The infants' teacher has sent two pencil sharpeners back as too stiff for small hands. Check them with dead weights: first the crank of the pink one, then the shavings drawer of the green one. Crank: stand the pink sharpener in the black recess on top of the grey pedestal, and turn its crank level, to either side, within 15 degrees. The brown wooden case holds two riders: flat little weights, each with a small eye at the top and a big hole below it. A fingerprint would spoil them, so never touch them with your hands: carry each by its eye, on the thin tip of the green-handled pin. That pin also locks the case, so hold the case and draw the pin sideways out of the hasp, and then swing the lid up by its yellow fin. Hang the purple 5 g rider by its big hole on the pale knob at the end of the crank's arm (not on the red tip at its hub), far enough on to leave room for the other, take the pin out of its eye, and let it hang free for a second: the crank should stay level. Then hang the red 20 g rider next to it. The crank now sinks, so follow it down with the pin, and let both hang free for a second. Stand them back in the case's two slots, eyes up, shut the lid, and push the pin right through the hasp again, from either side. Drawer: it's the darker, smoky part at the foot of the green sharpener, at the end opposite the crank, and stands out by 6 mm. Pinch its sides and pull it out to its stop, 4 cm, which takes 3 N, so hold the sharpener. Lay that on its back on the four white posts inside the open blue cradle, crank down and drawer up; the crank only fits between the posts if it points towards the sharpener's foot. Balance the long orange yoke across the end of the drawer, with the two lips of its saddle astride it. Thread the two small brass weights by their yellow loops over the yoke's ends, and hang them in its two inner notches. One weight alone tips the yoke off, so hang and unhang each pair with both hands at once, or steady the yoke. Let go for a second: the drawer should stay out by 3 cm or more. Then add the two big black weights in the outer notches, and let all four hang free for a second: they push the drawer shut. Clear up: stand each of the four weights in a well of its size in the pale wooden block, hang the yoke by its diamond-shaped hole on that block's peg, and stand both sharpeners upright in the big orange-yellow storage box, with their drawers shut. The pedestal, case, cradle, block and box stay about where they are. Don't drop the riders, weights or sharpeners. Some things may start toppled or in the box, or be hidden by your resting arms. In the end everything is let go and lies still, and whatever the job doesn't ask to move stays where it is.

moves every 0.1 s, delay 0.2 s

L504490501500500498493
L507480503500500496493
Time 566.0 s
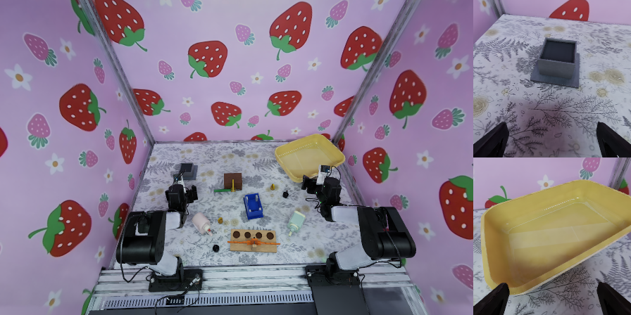C549 R597701391510540591599505487090 L435713381490552585599503511090

L510470497496498491492
L511461493492495487495
L516463479485491483500
L520474465477488481500
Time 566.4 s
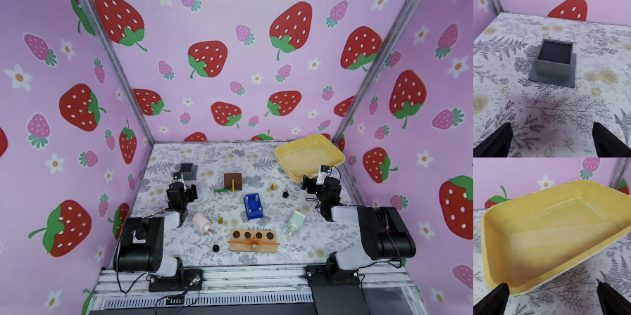C549 R597701391510540591599505487090 L437708381491554584599499511080

L526489448471484482500
L526498437467480484500
L526505427468475490500
L523506422470472495500
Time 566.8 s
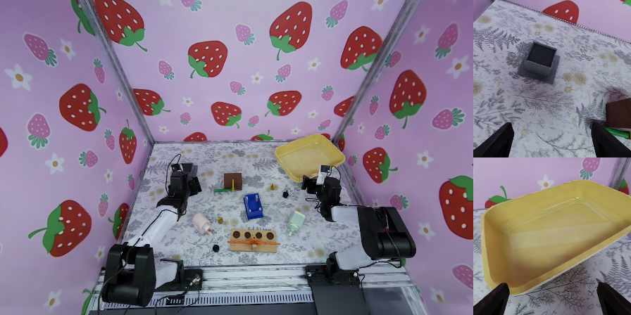C549 R597701391510540591599505487090 L447694375497566575597483519079

L520512420475469504500
L516516422479467511500
L508519430487467516500
L500518438494468518500
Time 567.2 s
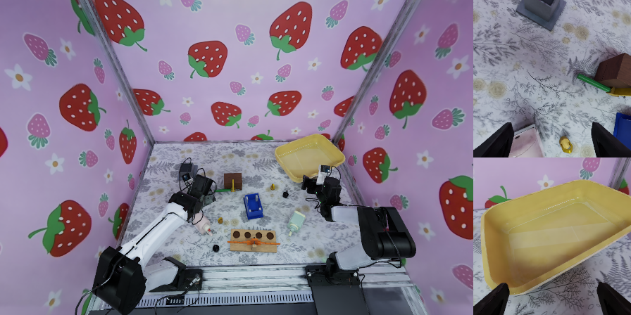C549 R597701391510540591599505487090 L463695353492584553591484538079

L490507456502472515500
L486496473506477511500
L484490489507483507500
L485489497506489506500
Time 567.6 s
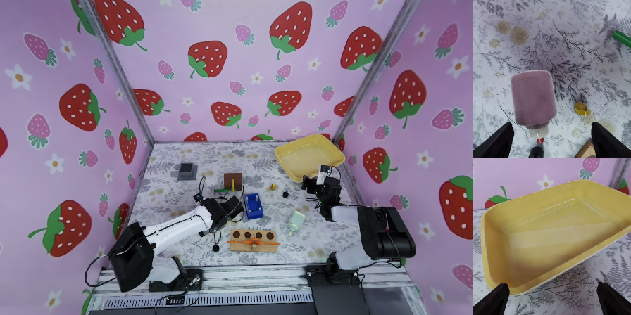C549 R597701391510540591599505487090 L470703335472588539582501557079

L487491499504494506500
L489491500503497506500
L490492500502498506500
L490492500501499506500
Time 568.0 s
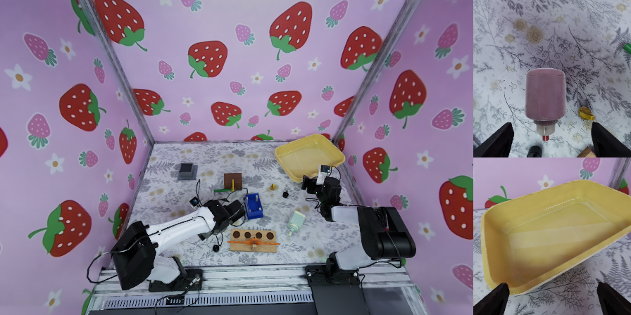C549 R597701391510540591599505487090 L469703334467586539575499566079

L492493499501500505500
L494496499500500504500
L496498499
hold
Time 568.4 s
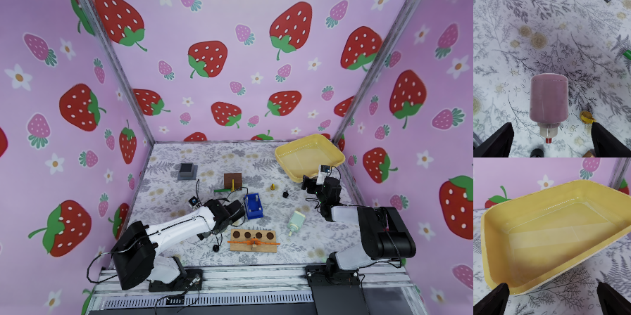C549 R597701391510540591599505487090 L467701334463584540574500567079

hold
hold
hold
L495508500499499501500
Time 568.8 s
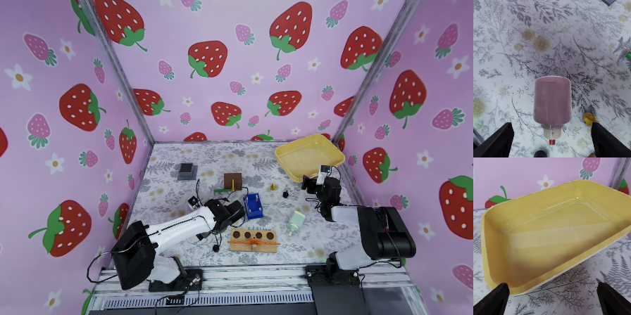C549 R597701391510540591599505487090 L466701333462583540574502567079

L489514500498497502500
L487523502498498501500
L486529504
L488531507
L491532510
L497527513501502498500
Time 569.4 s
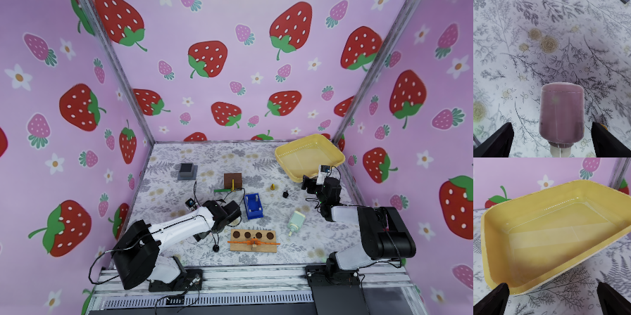C549 R597701391510540591599505487090 L461706334458583537572505570079

L501522514502503498500
L505514512502504497500
L504510509502505498500
L502507505501504499500
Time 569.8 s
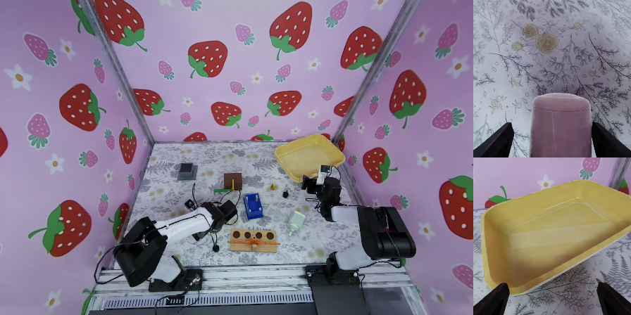C549 R597701391510540591599505487090 L460713337459583537571504570079

L500506502
L499505501500502500493
L498505500499501500493
L497505500499501501486
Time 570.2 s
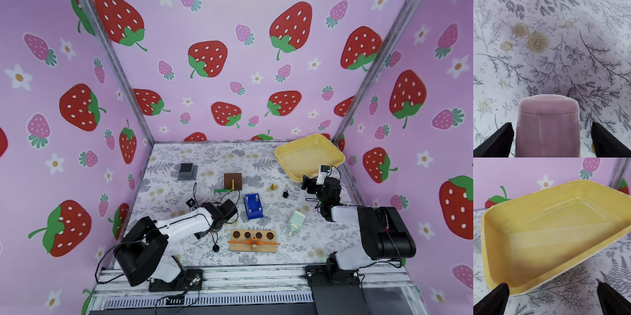C549 R597701391510540591599505487090 L461714339462584540573501568077

L498504499499501501486
L499503499500501500486
L500502500500500500486
L501500501500500499486
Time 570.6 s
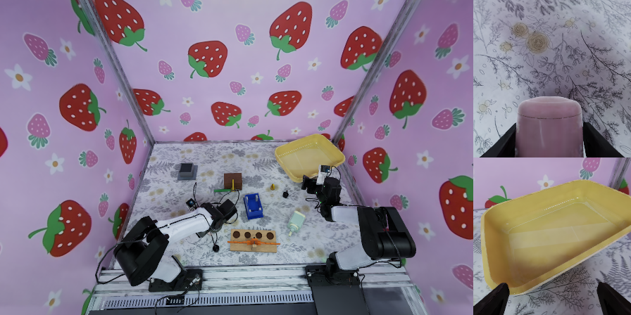C549 R597701391510540591599505487090 L461715339462584539574502567059

L501500501500500499486
L501500501500500499493
L501500501501500499493
L501500501501500499493
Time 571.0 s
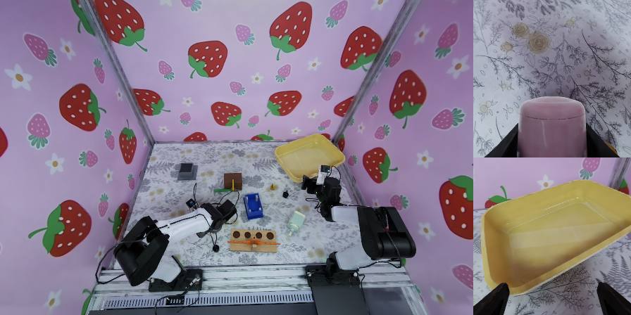C549 R597701391510540591599505487090 L460715338461583539574503567055

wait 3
L504488503503500497490
L508476507505500494490
L506464510505501495490
L503455511504503496490
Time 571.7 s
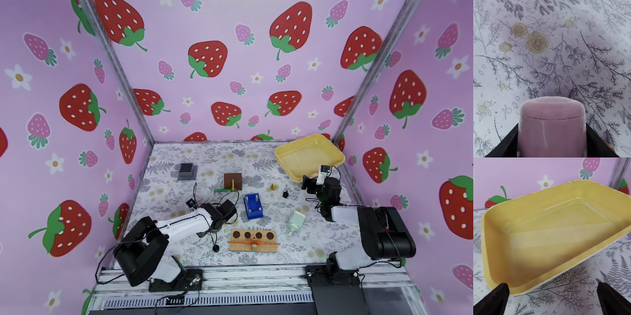C549 R597701391510540591599505487090 L461715339462583540574501567055

L495447519502508499490
L488444524500512501490
L483449539499517504490
L483455551498522505490
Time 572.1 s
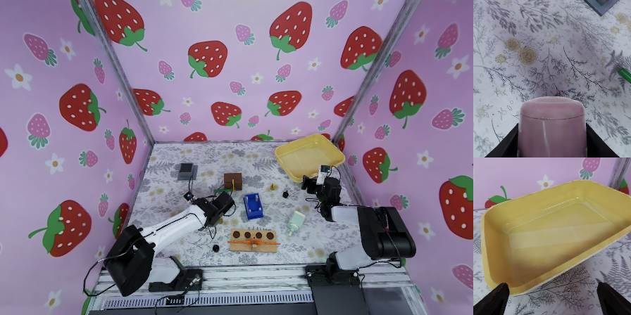C549 R597701391510540591599505487090 L461703344468583546575493565055

L482466562498526505490
L485472572499529504490
L488477579500531503490
L491476583503532502490
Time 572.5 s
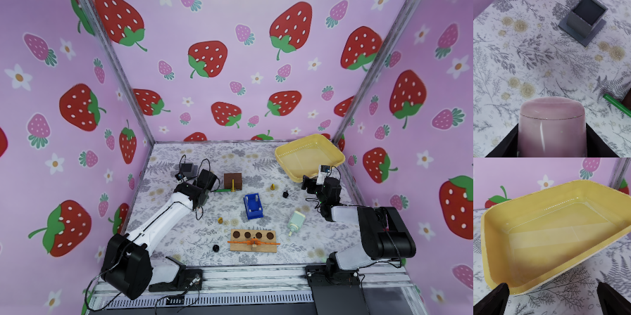C549 R597701391510540591599505487090 L451692358470583547583499556055

L492476587505533500490
L492476588507532499490
L491479589508532499490
L491481588508531499490
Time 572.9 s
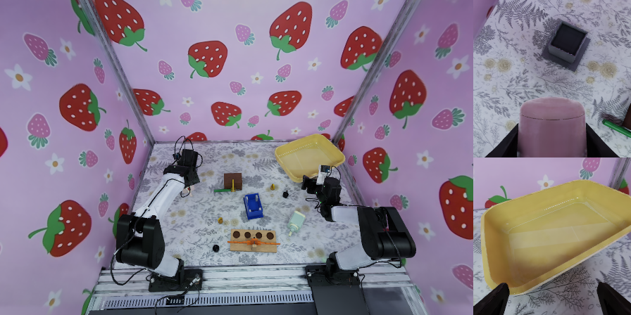C549 R597701391510540591599505487090 L441691380479585548593503536055

L494487581508530499490
L495492574508528498490
L500498559508523498490
L503501548509519498490
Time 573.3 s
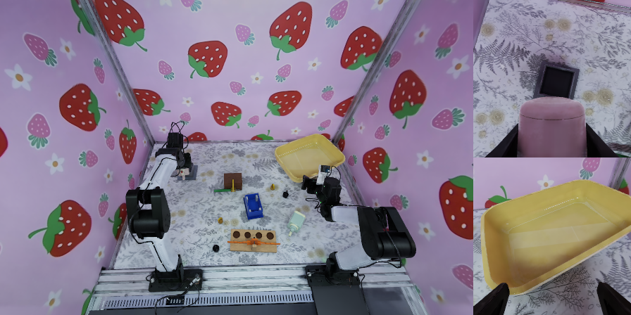C549 R597701391510540591599505487090 L433692403491586550599503513055

L508507530507514498490
L510511520506510497490
L510505517507507497490
L509502515507505497490
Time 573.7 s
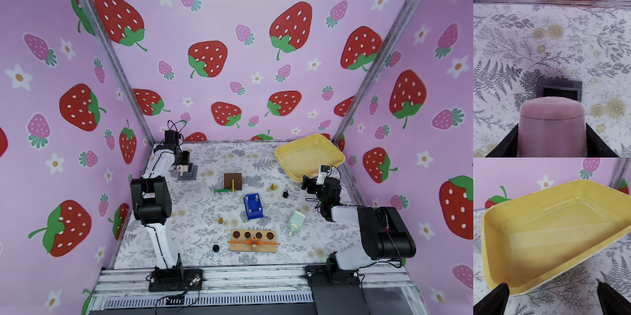C549 R597701391510540591599505487090 L430699412498587550600503499055

L507497515507504497490
L507492515507503497490
L507491515507503497490
L507491514506503497490
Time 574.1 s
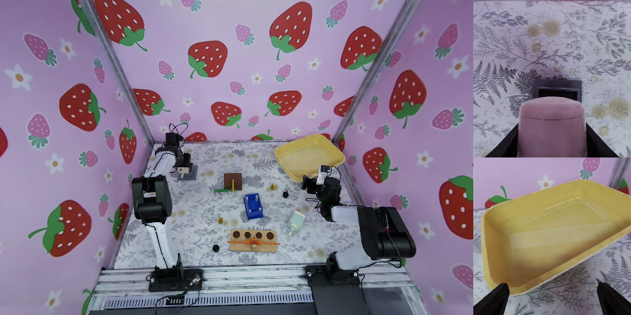C549 R597701391510540591599505487090 L431703412499587550600503496055

L507491513506503497490
L506492512506502498490
L504492510505501498490
L503492507504501499490
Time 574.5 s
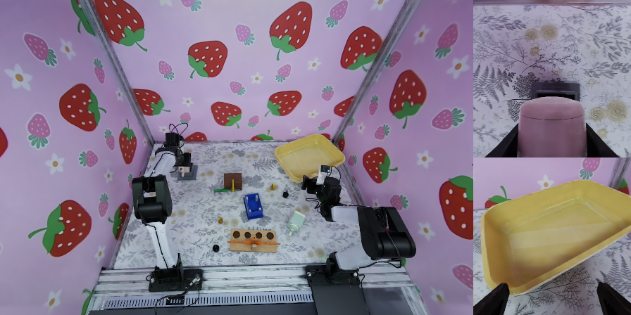C549 R597701391510540591599505487090 L431702414501586551600502495055

L502494504
L501496503
L501496502
L500496502
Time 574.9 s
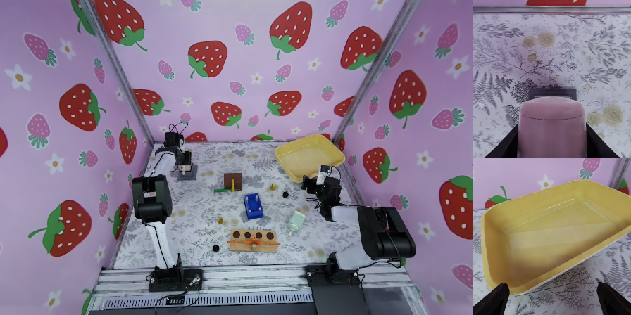C549 R597701391510540591599505487090 L432701416503584554600501494055

L500498501
hold
hold
hold
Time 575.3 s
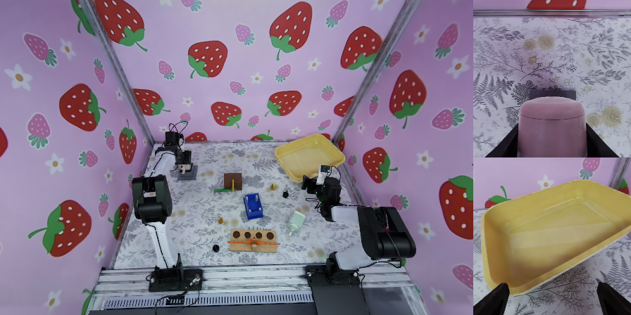C549 R597701391510540591599505487090 L432701416503583555600501494055

L501505498498501501490
L503510496496501502490
L502510496496501502490
L501509496497501502490
L501505496497501502490
L500504496
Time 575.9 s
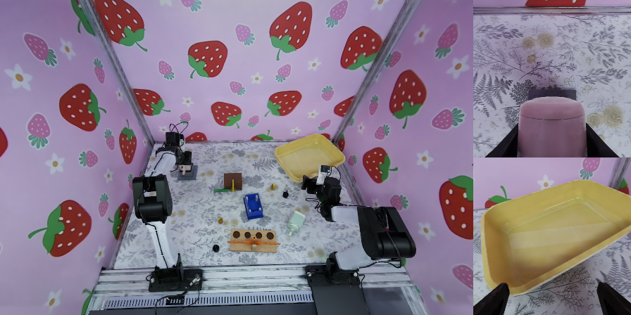C549 R597701391510540591599505487090 L432702416503584554600501493055

L500503496
L501503496
L501503496
L500503497
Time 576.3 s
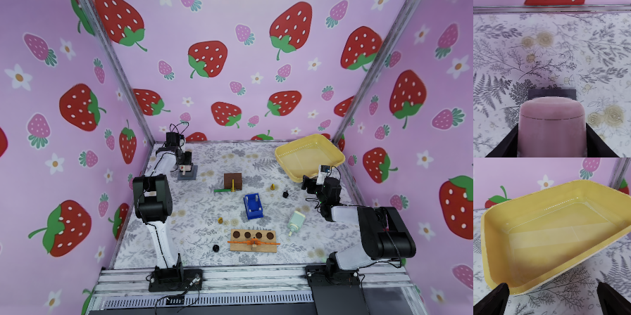C549 R597701391510540591599505487090 L433702416503584554600501492055

L499502498
L498501499
hold
hold
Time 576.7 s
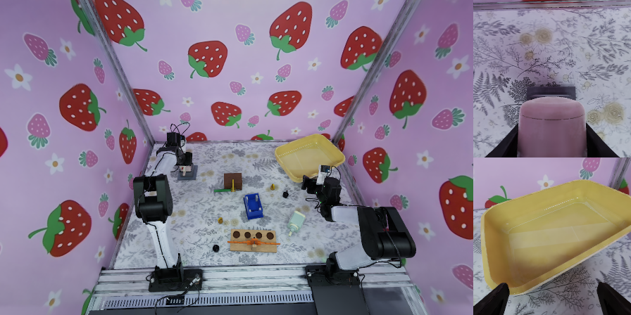C549 R597701391510540591599505487090 L433703415503585552600502492055

hold
L499502501
L499505501
L499505501
L499505500
L500505500
L500505501
L500505500
L499505500
L500505500
L501504499
L501504498
